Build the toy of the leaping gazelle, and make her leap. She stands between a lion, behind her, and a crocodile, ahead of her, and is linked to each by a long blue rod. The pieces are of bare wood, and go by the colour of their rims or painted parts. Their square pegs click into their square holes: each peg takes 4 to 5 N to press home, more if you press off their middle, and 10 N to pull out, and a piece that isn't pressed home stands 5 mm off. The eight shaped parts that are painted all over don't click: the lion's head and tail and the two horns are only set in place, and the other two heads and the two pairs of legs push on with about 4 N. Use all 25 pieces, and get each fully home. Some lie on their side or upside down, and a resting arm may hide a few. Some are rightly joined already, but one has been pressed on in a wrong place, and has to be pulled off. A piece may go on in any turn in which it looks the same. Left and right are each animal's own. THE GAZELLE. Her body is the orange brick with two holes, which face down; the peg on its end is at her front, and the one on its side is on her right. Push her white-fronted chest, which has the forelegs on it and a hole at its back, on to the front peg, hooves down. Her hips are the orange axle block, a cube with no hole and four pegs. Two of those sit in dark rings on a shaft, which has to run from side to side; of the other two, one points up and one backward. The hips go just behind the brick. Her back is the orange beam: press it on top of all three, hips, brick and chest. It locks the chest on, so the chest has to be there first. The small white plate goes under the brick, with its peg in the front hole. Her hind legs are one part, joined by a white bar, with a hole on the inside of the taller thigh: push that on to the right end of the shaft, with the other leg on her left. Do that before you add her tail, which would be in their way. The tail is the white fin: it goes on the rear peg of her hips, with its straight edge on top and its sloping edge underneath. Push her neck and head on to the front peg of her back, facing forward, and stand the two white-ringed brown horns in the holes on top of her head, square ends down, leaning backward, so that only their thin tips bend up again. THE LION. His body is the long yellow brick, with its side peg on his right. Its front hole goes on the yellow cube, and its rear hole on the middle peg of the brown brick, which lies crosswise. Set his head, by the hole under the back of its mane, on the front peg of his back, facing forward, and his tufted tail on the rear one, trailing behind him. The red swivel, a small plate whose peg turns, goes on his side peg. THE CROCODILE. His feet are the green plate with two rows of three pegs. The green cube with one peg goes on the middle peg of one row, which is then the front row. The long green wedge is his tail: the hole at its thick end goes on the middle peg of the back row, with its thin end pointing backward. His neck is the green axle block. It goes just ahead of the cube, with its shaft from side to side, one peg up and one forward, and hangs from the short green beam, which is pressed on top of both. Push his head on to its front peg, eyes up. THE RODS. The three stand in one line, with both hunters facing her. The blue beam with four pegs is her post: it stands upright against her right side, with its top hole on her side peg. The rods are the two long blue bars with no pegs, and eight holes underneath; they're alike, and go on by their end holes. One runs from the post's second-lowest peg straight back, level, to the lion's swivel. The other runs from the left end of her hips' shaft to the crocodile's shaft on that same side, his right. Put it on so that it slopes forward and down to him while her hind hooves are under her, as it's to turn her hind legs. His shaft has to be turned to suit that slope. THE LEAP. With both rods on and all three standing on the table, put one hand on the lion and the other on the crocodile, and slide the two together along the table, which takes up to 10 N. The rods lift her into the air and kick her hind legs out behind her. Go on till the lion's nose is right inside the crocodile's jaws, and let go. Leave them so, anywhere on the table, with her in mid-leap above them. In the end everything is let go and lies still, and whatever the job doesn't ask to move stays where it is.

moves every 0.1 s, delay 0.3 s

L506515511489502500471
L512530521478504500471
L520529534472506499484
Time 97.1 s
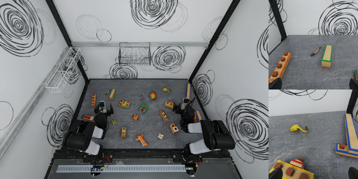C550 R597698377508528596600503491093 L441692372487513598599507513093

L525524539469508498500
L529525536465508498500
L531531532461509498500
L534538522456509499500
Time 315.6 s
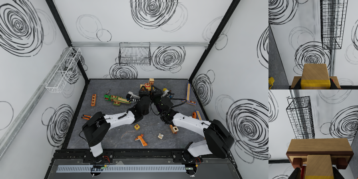C550 R532650381473496596491600502042 L516651381500502600506400502033

R512516469495499496500 L500504500
R519517473494497496500 L500507500498500505490
R525519479494496496500 L501511500497500508490
R531525488493497494500 L508520502492505521490
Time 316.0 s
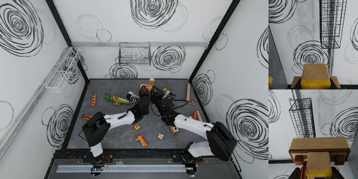C550 R535649376474495597491600503042 L517650381502501600504400501033

R534531495492499493500 L515530503487510533490
R521533498491499493500 L520536502482515544490
R507532498491498494500 L523537501480518549490
R497531498490497494500 L520537498480521550490
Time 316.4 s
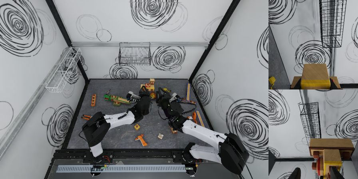C550 R546645371476490597488599507042 L518653381504505600517401504033

R495532498490497494500 L516541495479522550490
R495532497490497494500 L510546490478524551490
R495530497491497494500 L506547486478525550490
R495530497491497494500 L502547481477527548490
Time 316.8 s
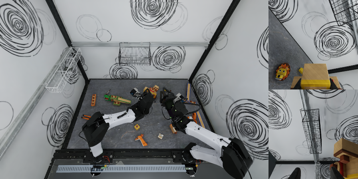C550 R549645371477490597488599507042 L524659380516521596553416510033

R495530497491497495500 L498547477476528547490
R495530497491497495500 L492545472476529546490
R495530497491497494500 L488545468475530545490
R495530497491497494500 L482546462473531543490
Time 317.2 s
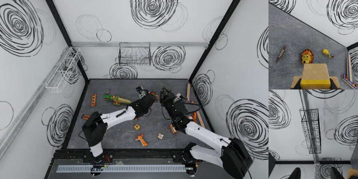C550 R549646371477491597489599507042 L527669374524549584588452502033

R495530497491497495500 L478544458472532542490
R495530497491497495500 L473541452470533539490
R495530497491497494500 L470537448469534538490
R496530497491497494500 L467532445469534534490
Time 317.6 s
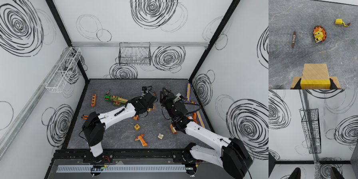C550 R549646371477491597489599507042 L525676365524572565597485480033

R496530497491497495500 L466528443468534531490
R495530497491497495500 L467534445469533526490
R496530497491497494500 L470539448470532523490
R496530497491497495500 L472548452472528519490
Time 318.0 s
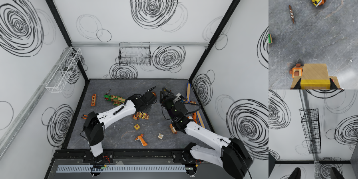C550 R549646371477491597489599507042 L519680352518590539587504451033

R496530497491497495500 L472556455473524518490
R496530497491498495500 L473555464478516516490
R496530497491498495500 L478548474483510513490
R496530497491498495500 L481537483488505510490
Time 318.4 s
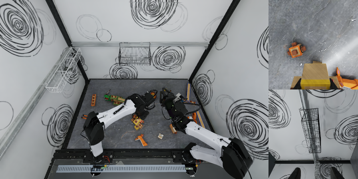C550 R549646371477491597489599507042 L513688340512598515569503428033

R497530498491498495500 L484531489491502509490
R497529498491498495500 L486524492493501508490
R498526498492498495500 L487519492493501507490
R497522498493498496500 L487516492494500507490
